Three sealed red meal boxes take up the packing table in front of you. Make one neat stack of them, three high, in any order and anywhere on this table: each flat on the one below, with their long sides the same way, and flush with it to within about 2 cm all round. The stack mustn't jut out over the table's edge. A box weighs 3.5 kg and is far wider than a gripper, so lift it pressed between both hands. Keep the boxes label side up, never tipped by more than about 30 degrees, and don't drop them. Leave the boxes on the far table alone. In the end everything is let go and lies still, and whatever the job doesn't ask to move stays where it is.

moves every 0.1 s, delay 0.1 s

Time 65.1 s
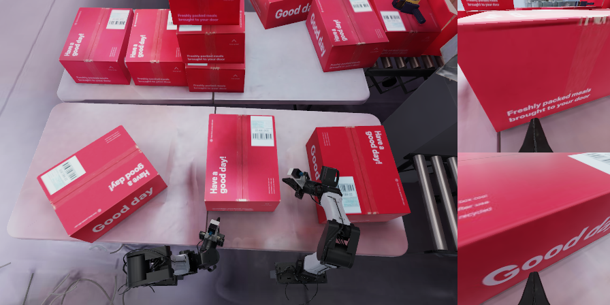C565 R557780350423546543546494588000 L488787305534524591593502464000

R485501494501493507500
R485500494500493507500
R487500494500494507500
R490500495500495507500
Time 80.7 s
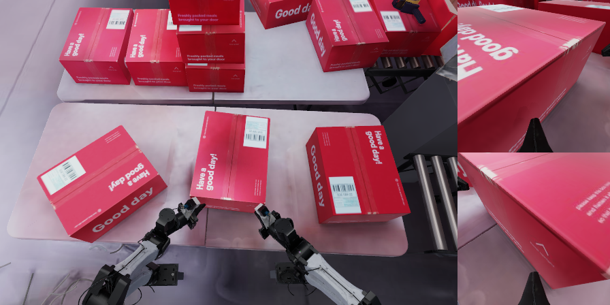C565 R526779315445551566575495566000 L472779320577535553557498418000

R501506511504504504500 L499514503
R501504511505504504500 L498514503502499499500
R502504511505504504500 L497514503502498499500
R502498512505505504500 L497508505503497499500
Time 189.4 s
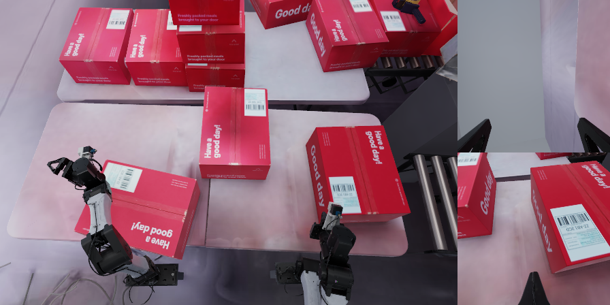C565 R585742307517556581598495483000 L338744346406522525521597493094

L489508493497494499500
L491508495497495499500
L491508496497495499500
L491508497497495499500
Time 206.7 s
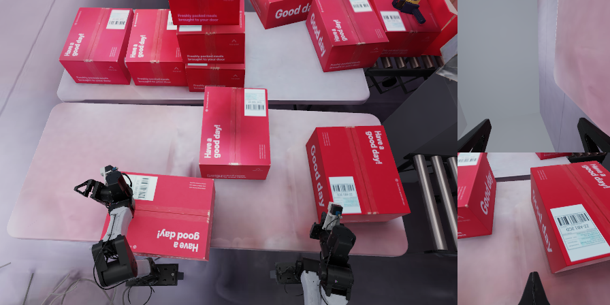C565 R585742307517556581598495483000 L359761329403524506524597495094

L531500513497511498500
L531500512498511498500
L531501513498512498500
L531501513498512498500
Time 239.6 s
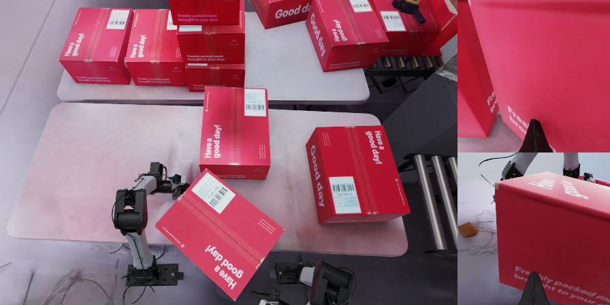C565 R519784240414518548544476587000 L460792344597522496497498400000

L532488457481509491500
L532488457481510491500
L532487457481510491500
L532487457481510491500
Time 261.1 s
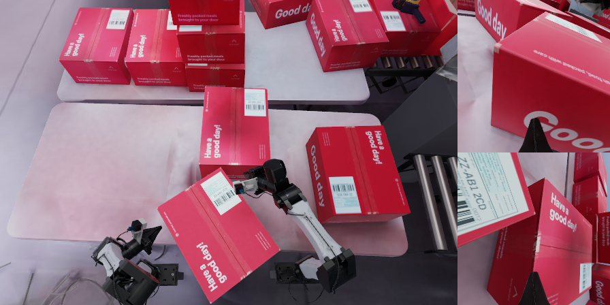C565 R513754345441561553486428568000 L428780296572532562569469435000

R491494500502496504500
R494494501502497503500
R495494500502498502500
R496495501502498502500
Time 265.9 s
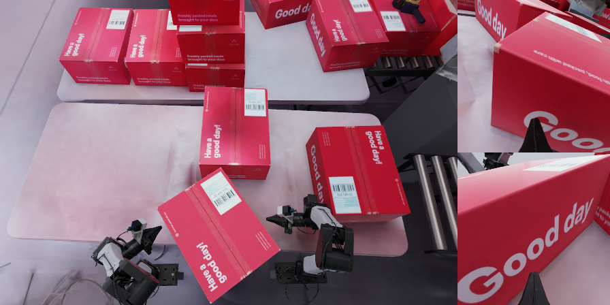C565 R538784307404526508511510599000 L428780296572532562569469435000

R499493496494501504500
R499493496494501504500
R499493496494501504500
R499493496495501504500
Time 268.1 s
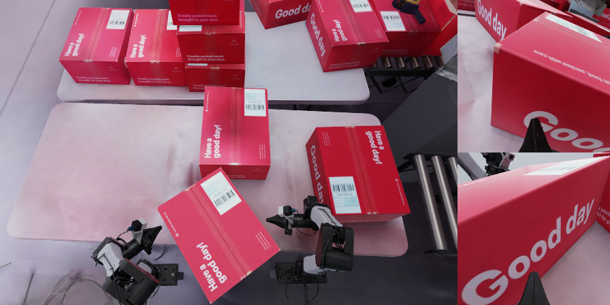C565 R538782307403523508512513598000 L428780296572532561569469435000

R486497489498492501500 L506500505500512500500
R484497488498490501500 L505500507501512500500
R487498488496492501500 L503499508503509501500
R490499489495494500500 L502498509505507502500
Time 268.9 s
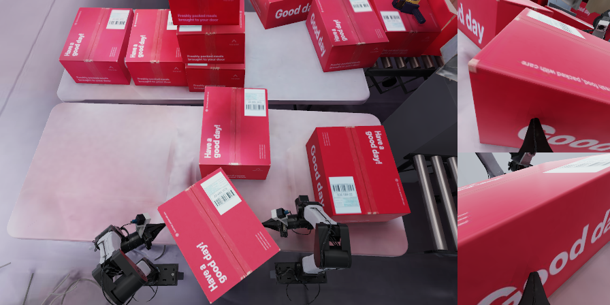C565 R532782301403523495498516599000 L432780300583530547555468423000

R496501485493495498500 L500494511507503500500
R498502485494496498500 L500494513507504500500
R498502483494497498500 L501494514508504500500
R498501482494497498500 L501494514508504500500
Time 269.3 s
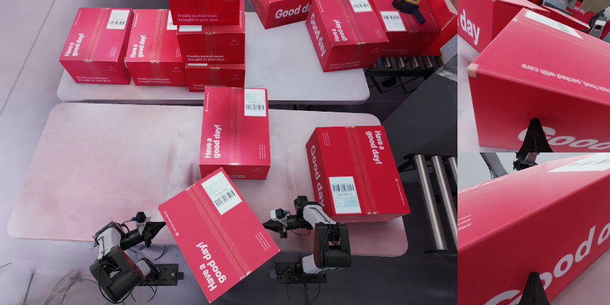C565 R531782300403523493497518598000 L432780302585530543551468420000

R498501480494497498500 L502494514509504500500
R499501479494497498500 L502494515509504499500
R499501478493497498500 L503494515509504499500
R499501477492497498500 L503494515509504499500
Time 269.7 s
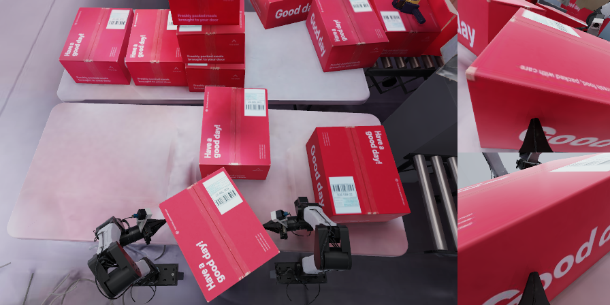C565 R531782299403523494498517598000 L432779304587530539547469417000

R498501477492497497500 L503494515509504499500
R498501476492496497500 L504494515509504498500
R498501476492496497500 L505494515508504498500
R500500500500500500500 L500500500500500500500
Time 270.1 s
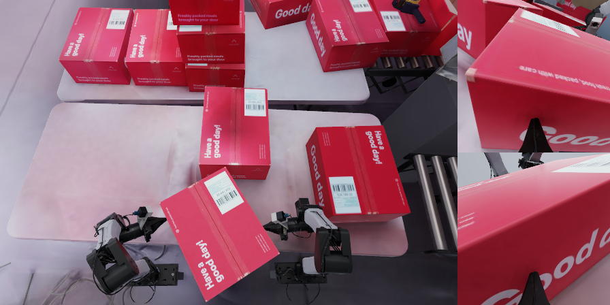C565 R532782298403523495499515599000 L432779306589529536544471415000

L500500500500500500500
L498500493
L499500493
L500500493
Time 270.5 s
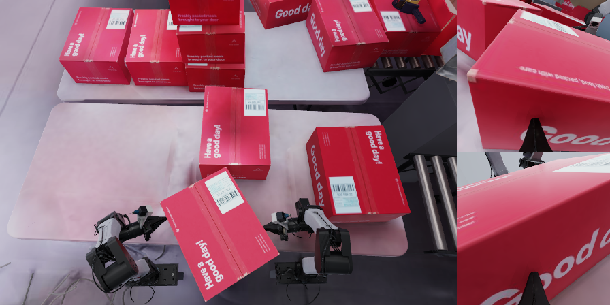C565 R532782298403523495499516599000 L432779306589529536544472415000

L502501494
L502502495
L502503495
L502503496
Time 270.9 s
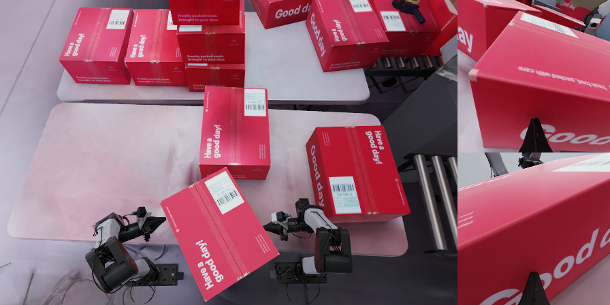C565 R532782298403523495499516599000 L432778306589529536544472415000

R499498497 L504504500499502500500
R498497493501499499500 L507506505500502500500
R499497490 L506507507502502500500
R499498486500498499500 L504507508504502500500
R500499485497499500500 L503506507505502500500
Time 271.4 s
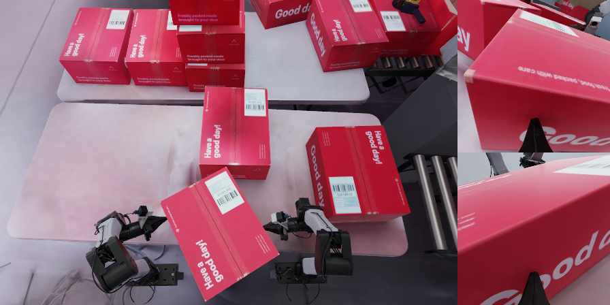C565 R532782298403524495499513599000 L433779306589529535543471414000

R500499483495499500500 L504505509506503500500
R500499482495499500500 L504504509506504501500
R500500480495499499500 L505504510507505502500
R500500479494498499500 L505504510506505502500
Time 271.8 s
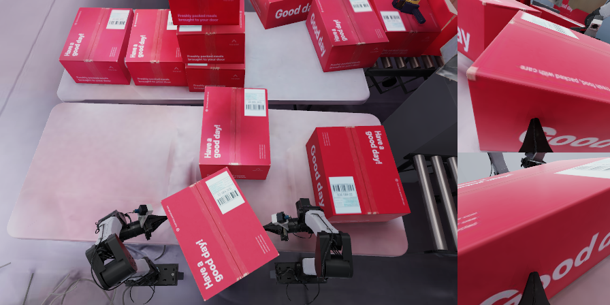C565 R532782297403524496499511599000 L433779307590527534542470414000

R500500479493498499500 L505503510506505502500
R499500478492498499500 L505503509505505501500
R499500477492498499500 L506503509505505501500
R499500476492498499500 L506502509505505501500
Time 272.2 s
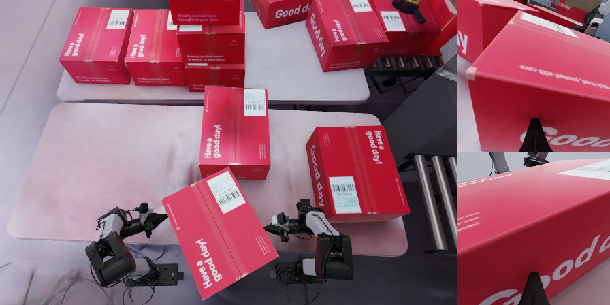C565 R532781297403525497499510600000 L434780309591527532539471413000

R499501475491498498500 L506502509506506501500
R499501475490498498500 L507502509505506501500
R499501475489498498500 L508502509505506500500
R499501475489498498500 L508502508505506501500
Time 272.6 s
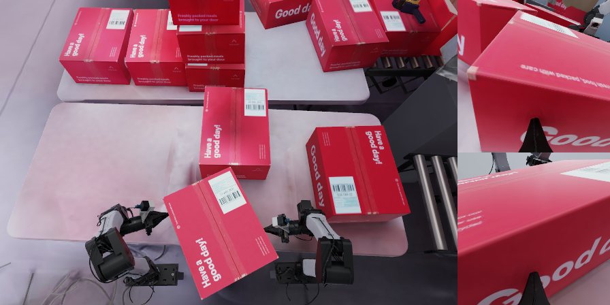C565 R532781295403526498500508600000 L434780311592527529537471412000

R499500474488498498500 L509502507504506500500
R500500500500500500500 L500500500500500500500
hold
L499500499
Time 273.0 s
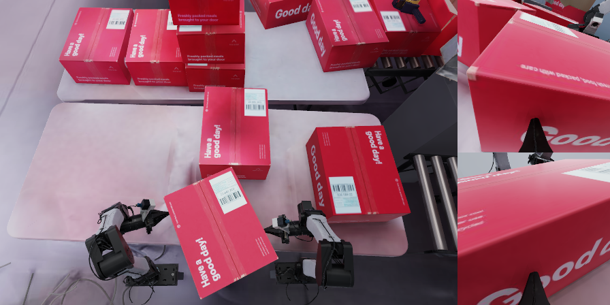C565 R533781295404527498500507600000 L434780312592527527535471411000

hold
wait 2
R499498496501499500500 L497498498501497500500
R497497492 L494497497501494500500
R497497488501498500500 L490497495501490500500
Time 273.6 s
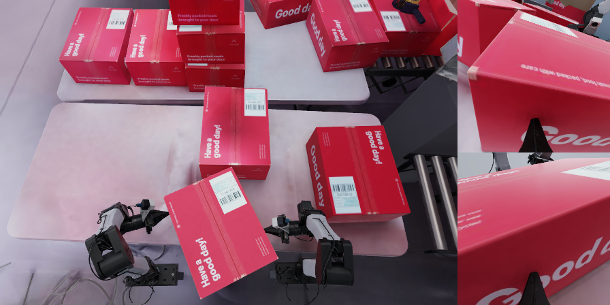C565 R533781295404527498500508600000 L434780312592527528536471411000

R497498484 L488497493502489500500
R496498483497497501500 L487499493502488501500
R495498481496496502500 L488500493502489501500
R493498480494495502500 L493500495502492501500
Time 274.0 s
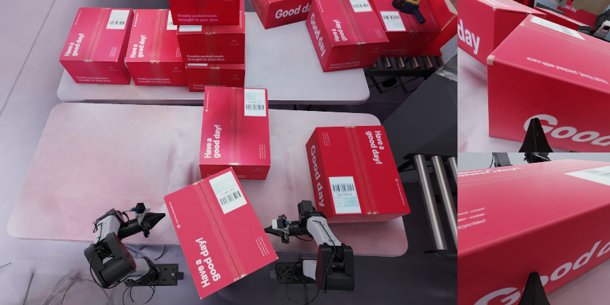C565 R533781295404528499499501600000 L430779309588527539546472416000

R492497478495495502500 L497500498502496500500
R492497477494494503500
R491497476495494503500
R500500500500500500500 L500500500500500500500
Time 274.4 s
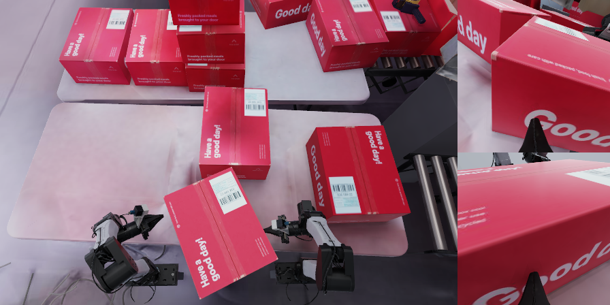C565 R532781295404528498498501600000 L429779308586528543549473417000

R500500500
R501500500
hold
R500499498
R499498496
R499499494499501501500
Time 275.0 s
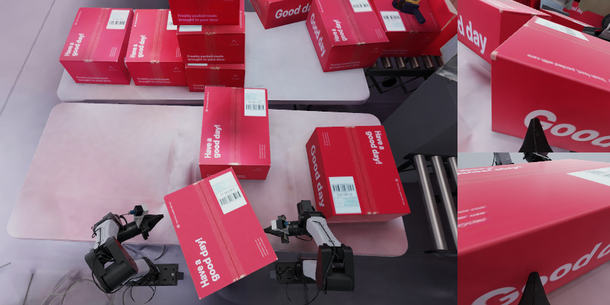C565 R532781295404529498498500600000 L429779308586528543549473417000

R500499492
R499500491498501502500
R498500490497500503500
R498499489496500503500
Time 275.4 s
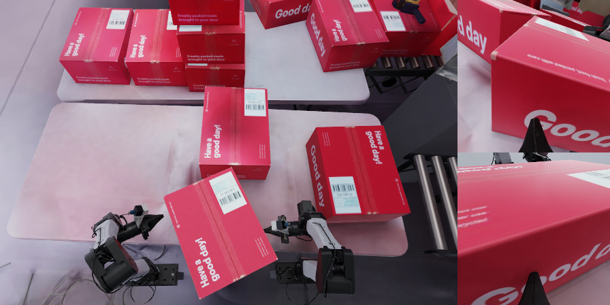C565 R532781294404529499498497600000 L429779308586528543549473417000

R497499488495499502500
R497499487494499502500
R496499486494499503500
R495498485494498503500
R495498484494498503500
R494498483493497503500
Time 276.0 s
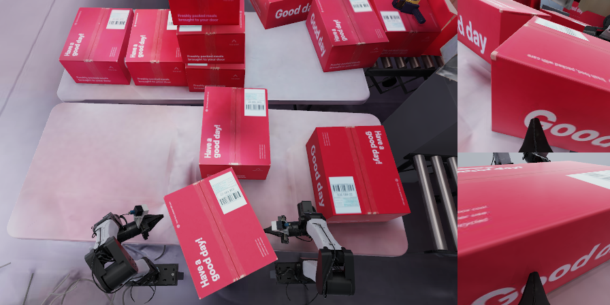C565 R532781294404528499499497600000 L429779308586528543549473417000

R494498482493497503500
R493497481492497503500
R493497480492496503500
R492497479492496503500
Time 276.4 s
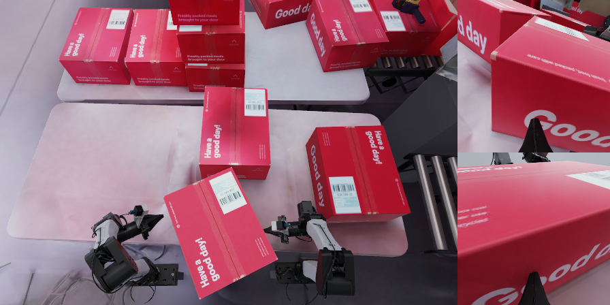C565 R532781294404529500499497600000 L429779308586528543549473417000

R492497479491496504500
R492496478491495504500
R492496478491495504500
R492496478491495504500
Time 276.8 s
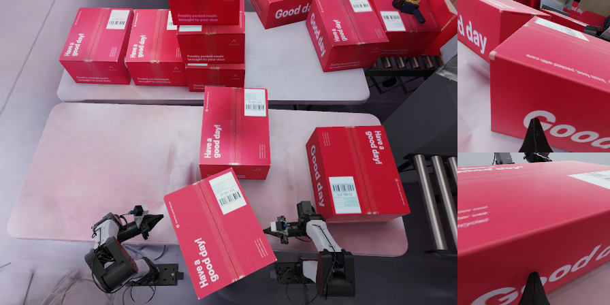C565 R531781294404529499498497600000 L429779308586528543549473417000

R492496477490495504500
R492496477490496504500
R492496477490496505500
R492496478491495505500
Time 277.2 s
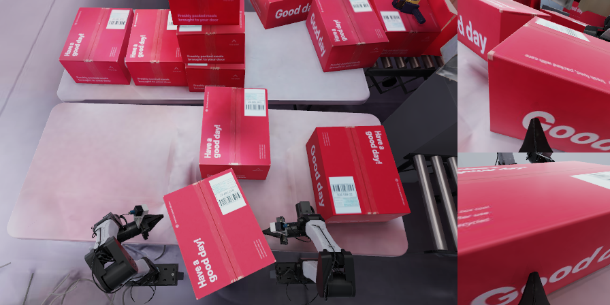C565 R531781293404528497496498600000 L429779308586528543549473417000

R491496479491495504500
R491495480492495504500
R491496480492495504500
R492496481493495504500
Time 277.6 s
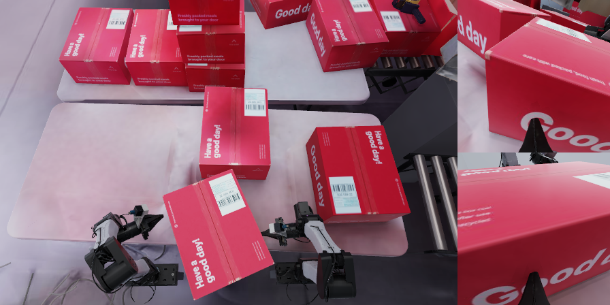C565 R529781291404528494494499600000 L429779308586528543549473417000

R493496482494495504500
R492496483495495504500
R492495483495495504500
R492495483495495504500
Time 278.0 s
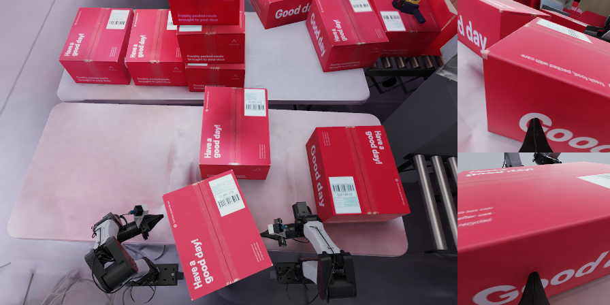C565 R528780290404527492491500600000 L429779308586528543549473417000

R492496484496495504500
R492496485496495505500
R492495485496495505500
R493495486497495505500
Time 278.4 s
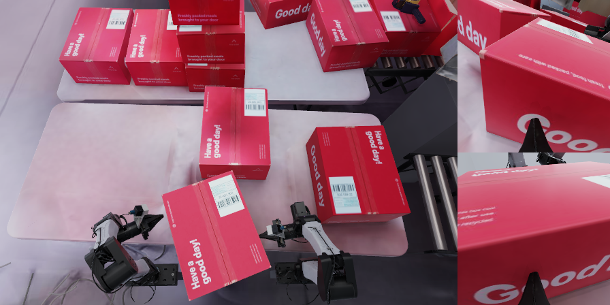C565 R527780288404527489489501599000 L429779308586528543549473417000

R493495486497494505500
R492495487497494505500
R492495487497494504500
R492495487498494504500
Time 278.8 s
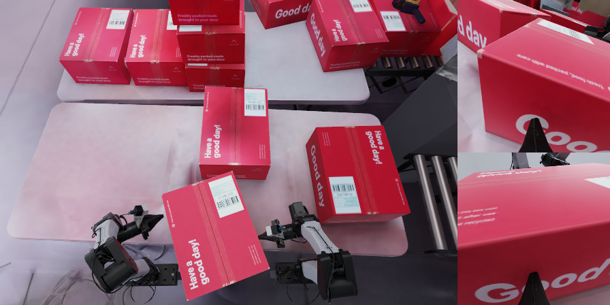C565 R526780287404526486486501599000 L429779308586528543549473417000

R493495489499495504500
R494495490499496504500
R495496491499497503500
R495496492499497503500
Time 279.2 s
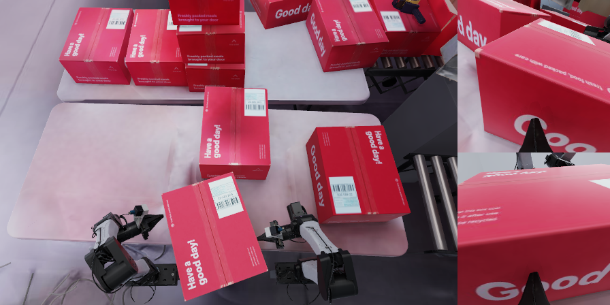C565 R526780286405526484483501599000 L429779308586528543549473417000

R495496492499497503500
R496496493499497504500
R496496493499497504500
R496496493499497504500
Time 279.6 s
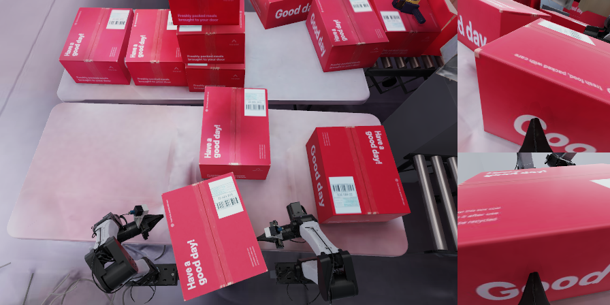C565 R525780286405526483483501599000 L429779308586528543549473417000

R496496493499498503500
R496496493499498503500
R496496493499498503500
R496496493499497503500
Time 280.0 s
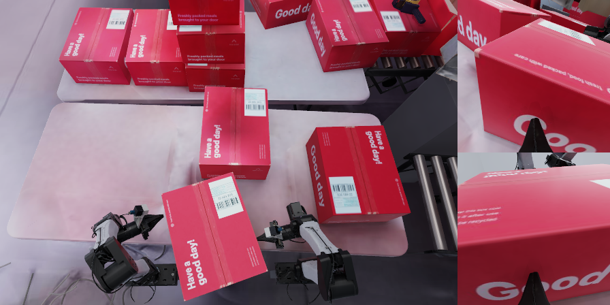C565 R525780286405526483483501599000 L429779308586528543549473417000

R496496493499497503500
R496496493499498503500
R501494497500501503500 L503503501501502501500
R505493501502505503500 L507506502503503502500
R509489505503508502500 L509510501504504503500
R512486508504511502500 L510513500505505503500
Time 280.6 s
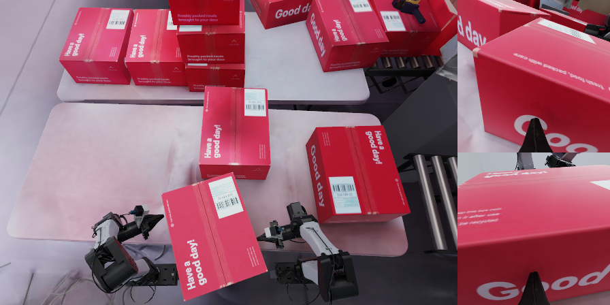C565 R526779286404525485484500599000 L430780308586528542549475416000

R512482511502511501500 L508509500504504502500
R512478512501511500500 L507505501502504500500
R510471513500510499500 L507502501501504499500
R510466514501510499500 L508500500500504498500
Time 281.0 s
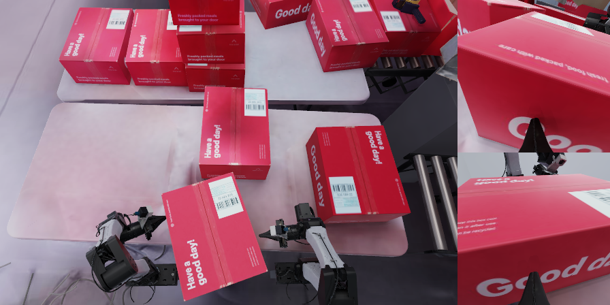C565 R529773290403525497495495600000 L432782308588528539545477414000

R507465511500508497500 L507499501501503499500
R505467508498507496500 L508498502501504499500
R500470505499503493500 L509498502500505499500
R496474505500500490500 L510498503500506499500
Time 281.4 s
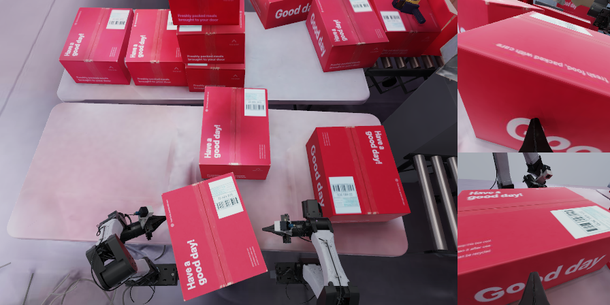C565 R531761293403525504502490600000 L432782308588528538545476414000

R491476505503498487500 L510498503500506498500
R487478505505496486500 L510498502499506498500
R483475506508497486500 L511498501499506498500
R481472509510499487500 L512498501499507498500
